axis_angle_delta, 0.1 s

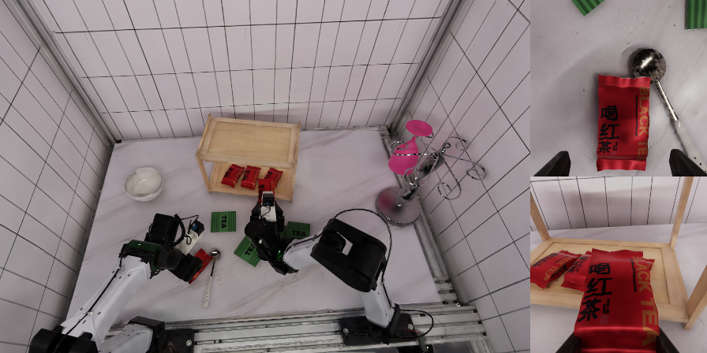R 374 -21 88, 97 -5 -24, -6 -100 -4, 47. L 209 221 71, 23 -22 -95, -61 -79 3, 73. Camera -99 10 948, 56 -3 -83, -7 -100 -1

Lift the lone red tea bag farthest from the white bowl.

right position: -0.6 0.1 -1.1; rotation: -0.72 0.55 0.42 3.6; gripper: 3.6
left position: -1.2 0.7 -1.7; rotation: 0.73 0.52 -0.45 5.7; gripper: 7.4
